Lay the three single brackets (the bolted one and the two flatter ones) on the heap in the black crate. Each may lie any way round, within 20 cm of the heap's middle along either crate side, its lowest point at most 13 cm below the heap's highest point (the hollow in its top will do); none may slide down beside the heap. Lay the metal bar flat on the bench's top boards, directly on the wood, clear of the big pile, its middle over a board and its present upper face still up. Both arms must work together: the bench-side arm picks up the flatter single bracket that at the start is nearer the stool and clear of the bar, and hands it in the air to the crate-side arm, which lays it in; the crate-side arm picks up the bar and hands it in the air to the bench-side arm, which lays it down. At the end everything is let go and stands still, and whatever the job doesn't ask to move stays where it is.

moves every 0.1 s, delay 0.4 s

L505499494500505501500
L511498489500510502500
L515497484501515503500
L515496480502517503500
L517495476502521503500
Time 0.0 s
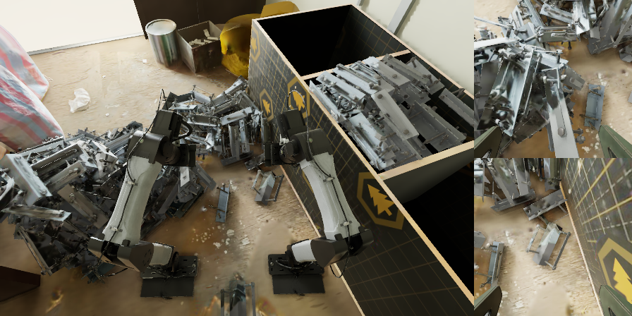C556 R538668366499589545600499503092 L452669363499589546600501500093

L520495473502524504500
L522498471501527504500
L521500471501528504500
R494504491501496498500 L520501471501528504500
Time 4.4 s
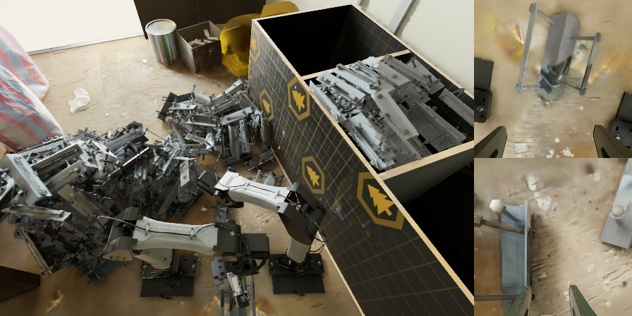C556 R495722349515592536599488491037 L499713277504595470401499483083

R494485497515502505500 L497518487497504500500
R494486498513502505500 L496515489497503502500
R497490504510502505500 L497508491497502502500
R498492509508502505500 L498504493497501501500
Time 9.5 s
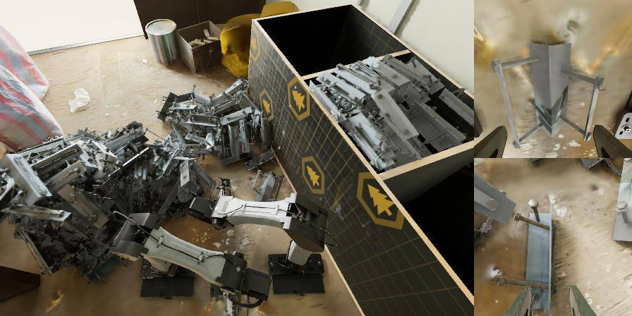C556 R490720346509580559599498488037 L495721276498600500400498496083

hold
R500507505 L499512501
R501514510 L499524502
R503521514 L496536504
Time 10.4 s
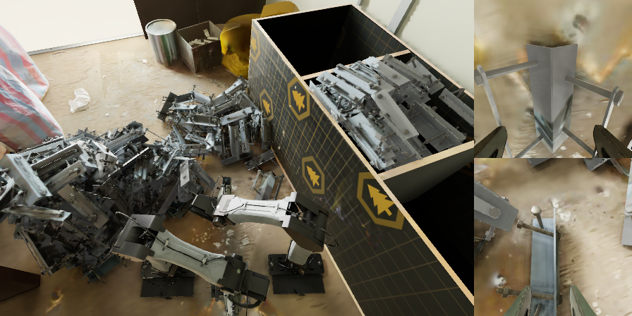C556 R489722350506579561599503487037 L495730276499600500400499496083

R507526509498498494500 L499512502
R507525507497498494500 L500512501
R506521504497499495500 L500509502
R505518501498499495500 L497508502
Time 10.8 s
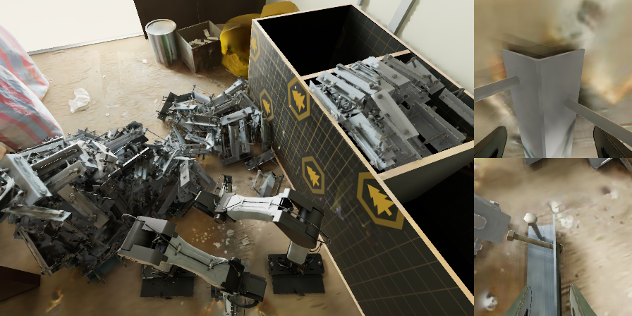C556 R490729355506579561599503485037 L494740277498600501400498496083

R504515499498499496500 L497508502
R504514499498499496500 L497508502
R504514499498499496500 L497508502
R504513499498499496500 L497508502
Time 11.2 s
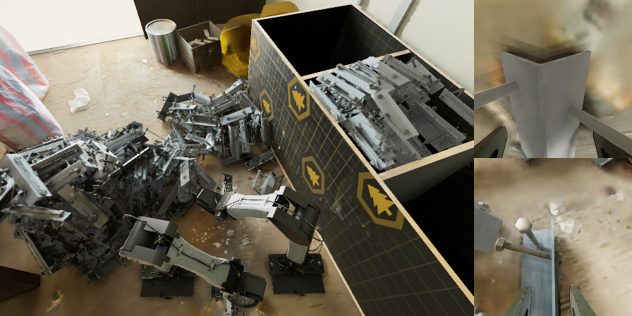C556 R490732357507579560599502486037 L495741277499600500400499496082

R505511499498499496500 L497508502
R503506500 L497508502
R501502500500500499464 L497508502500500501460
R500501500500500500464 L497508502500500501460
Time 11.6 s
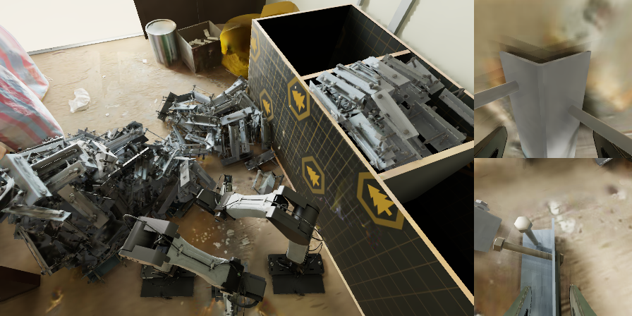C556 R491733357508580560599501486037 L495741277499600500400499496082

R500500500500500500487 L498508503500500501460
L496508502500500502460
L496508503500500502460
L496508503500500502460
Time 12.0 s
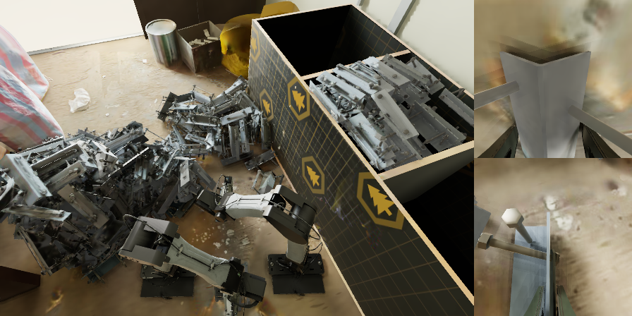C556 R491735357509580559599498487008 L495741277499600500400499496059

R501494500 L496500502
R502488499 L496492502
R505478500 L497477502
R507467501 L501462501
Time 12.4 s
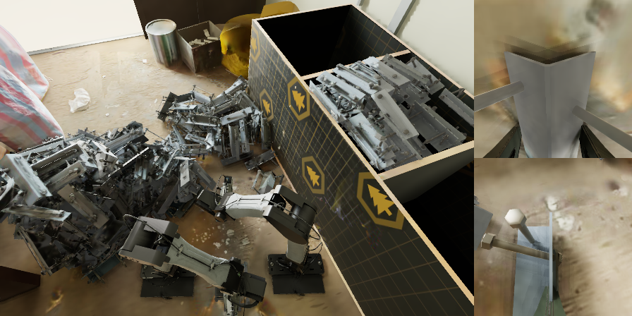C556 R491735357509580559599499487002 L495741277500600500400500496056

R510456503502500503499 L511450498498500495490
R510446507504500506499 L521443495497500490490
R505447510507500508499 L519458495497500490490
R501455510507500508499 L515475497497500491490
R498465509507500506499 L511485498498500494490
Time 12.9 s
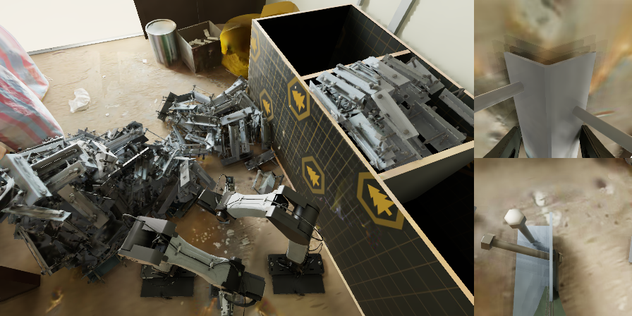C556 R496734355514582555599492487002 L489737278490599503401490496056

R499469508506501505499 L510487498498500494490
R498468508506501506499 L510487498498500494490
R498467509507501507499 L510487498498500494490
R498466509507501507499 L509488498498500495490
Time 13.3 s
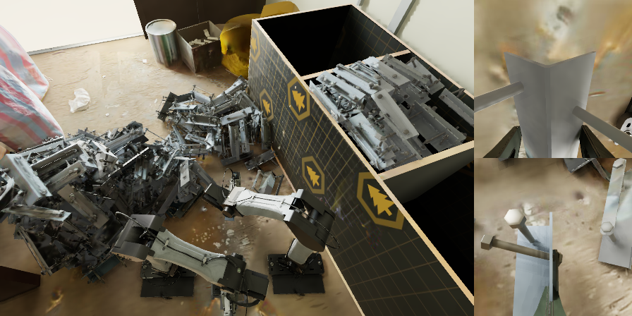C556 R500726355513583555599493488002 L492728278494600502400494496056

R497469508507501506499 L506491499499500496490
R496472508506501506499 L502496500
R494474508507501506499
R494474508507501506499
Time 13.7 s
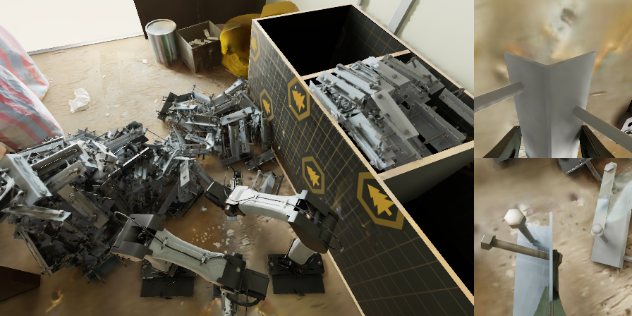C556 R502724355513583554599492488002 L493726277496600501400496496056

R494473508507501506499
R494473508507501506499
R494476508506501505499
R494482507505501504499
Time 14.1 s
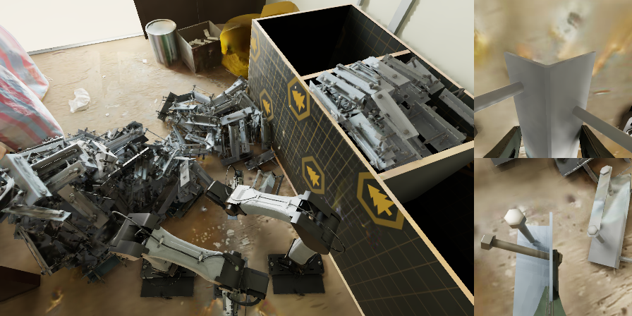C556 R503723355513583554599492488002 L495724277499600500400499496056

R497491505503501502499
R500497502
R500498501
hold
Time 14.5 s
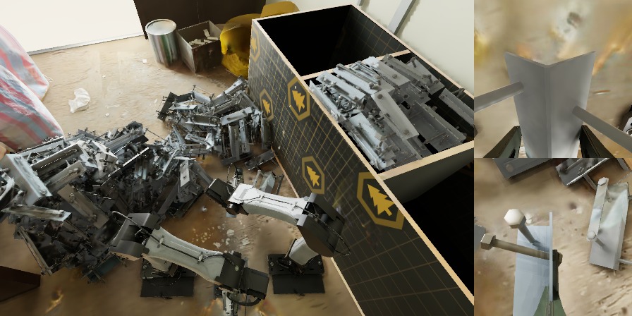C556 R501717356509581558599498487002 L494724277499600500400499496056

R506486502502500500499
R514473504
R512475504503500501499
R511471505504499501499 L503496504498497500490
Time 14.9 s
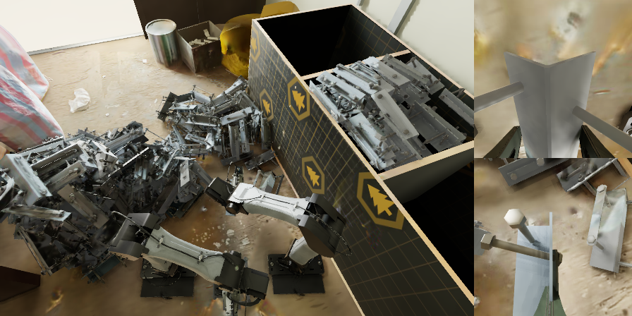C556 R501717357509580559599498487002 L495724277499600500400499496056

R515472503503498499499 L505491509496494499490
R517472503503498499499 L507488509494493498490
R518467504505498500499 L509484507491491497490
R519465503505498499499 L510483507489490497490
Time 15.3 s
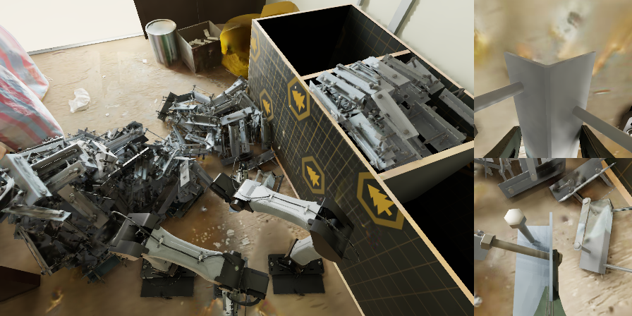C556 R505709358509579560599499486002 L494724278499600501400499496056

R521465503505498498499 L510481508489489497490
R513476503504498499499 L508486502491493498490
R513475503504498499499 L508485502490493497490
R516474502504499498499 L508484504488491497490
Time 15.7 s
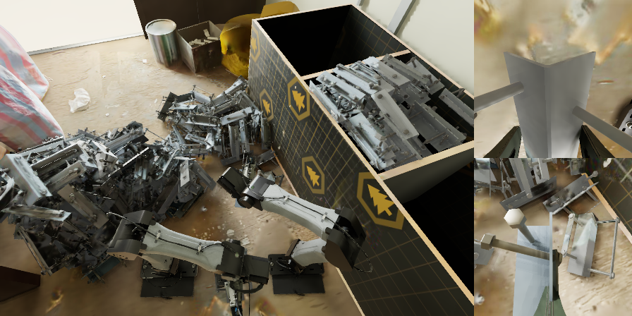C556 R511699358509577564599500486002 L496721283500600497401500485056

R520467503505499498499 L510480508487489496490
R514474503505499499499 L509484502489493496490
R514474503505499499499 L509484501489493496490
R516474502504499498499 L508483502488491497490
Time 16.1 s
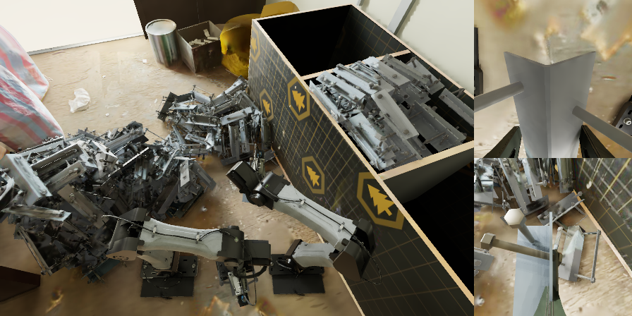C556 R519688359509573568599500486002 L498716288503599490404501472056

R519468503506499498499 L510479507487489496490
R513475503505499499499 L510484502489492496490
R513475502505499498499 L510484501489492496490
R515475503505499497499 L510483502488491496490
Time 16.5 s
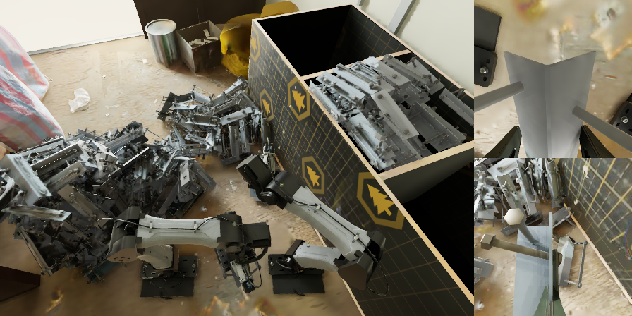C556 R525678359510569572599502485002 L500711293507598484408500461056

R518468503507500497499 L512480507487488496490
R512475502506499497499 L511485502488491496490
R512474502506500497499 L512486501487491497490
R514474503505500496499 L512486503486489498490
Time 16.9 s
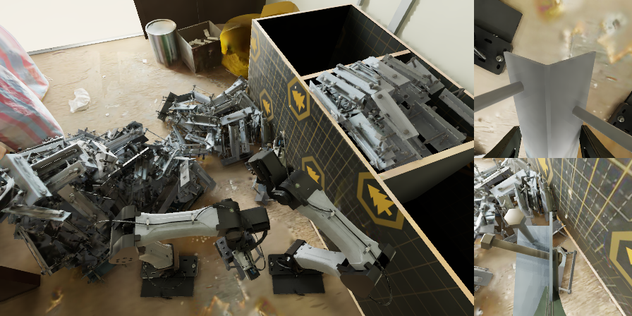C556 R531668360511563577599503483002 L501706297513597479413500451056

R518468504507501497499 L514482507485487497490
R512476503505500497499 L513487503487490497490
R512476502505500497499 L513487502487490497490
R513474502506501496499 L513486503486489497490
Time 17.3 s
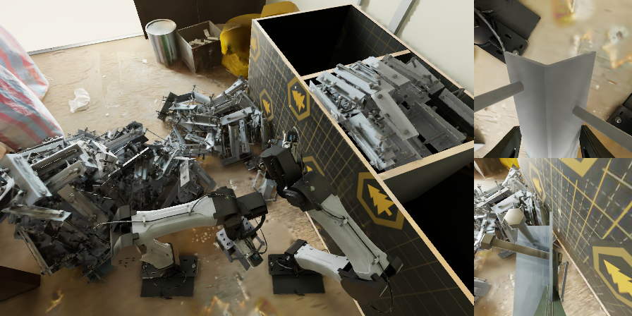C556 R536659359513557581598504482002 L502701301518595475418500443056

R517469502507502496499 L515482508485486496490
R512477502505500497499 L514486504487490496490
R513476502505501496499 L514486503486490496490
R513474503506501496499 L514484505485489496490
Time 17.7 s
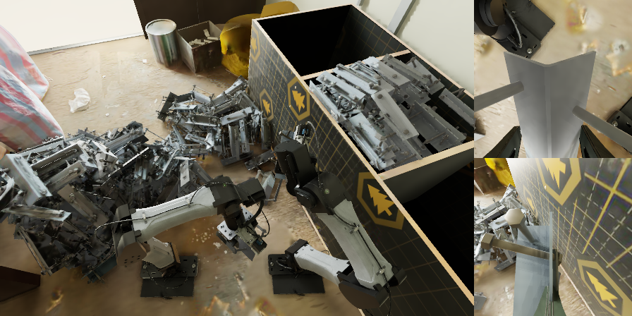C556 R543649359517549585598504479002 L504696305524593471425498433056

R516469504507502496499 L516481509484486496490
R509477505505500497499 L515485505486490496490
R509477506506500496499 L515485504486490496490
R511475508507500496499 L516484507485489495490
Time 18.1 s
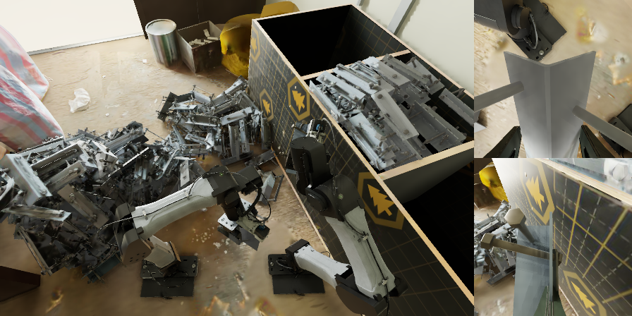C556 R550639358523542588597503474002 L506692310530590468434495425056

R515469509508501496499 L517480511484486494490
R507478508505498497499 L516485506486490495490
R506478510505498497499 L515484505485490495490
R508477513505498496499 L516482507484489495490
